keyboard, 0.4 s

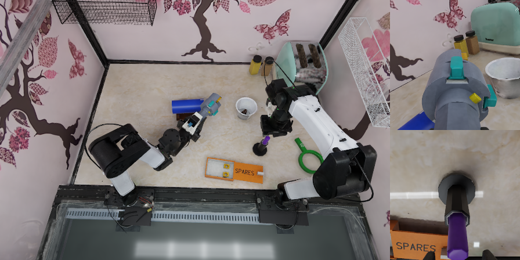R 277 726 354, -1 100 -2, 100 1 -4, 36. L 9 722 432, 61 2 79, 76 25 -60, 34. Camera 875, -2 89 46, 100 2 0

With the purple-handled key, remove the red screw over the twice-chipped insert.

R> x1 L> x34
